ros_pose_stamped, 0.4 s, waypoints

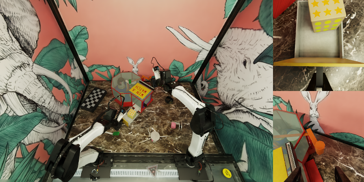R 522 -79 255, 79 34 -50, 40 -92 0, 54. L 245 178 57, 41 -34 -85, -64 -77 0, 8. Camera -122 58 874, 65 0 -76, 1 -100 1
right_pose: {position: {x: 0.5217, y: -0.0786, z: 0.2547}, orientation: {x: -0.850, y: -0.174, z: -0.487, w: 0.102}}
right_gripper: {position: 0.0539}
left_pose: {position: {x: 0.2452, y: 0.1782, z: 0.0573}, orientation: {x: 0.904, y: -0.326, z: 0.261, w: 0.093}}
left_gripper: {position: 0.0080}

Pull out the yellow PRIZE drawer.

right_pose: {position: {x: 0.5214, y: -0.0787, z: 0.2557}, orientation: {x: -0.849, y: -0.174, z: -0.488, w: 0.102}}
right_gripper: {position: 0.0547}
left_pose: {position: {x: 0.2451, y: 0.1782, z: 0.0573}, orientation: {x: 0.904, y: -0.327, z: 0.261, w: 0.094}}
left_gripper: {position: 0.0066}
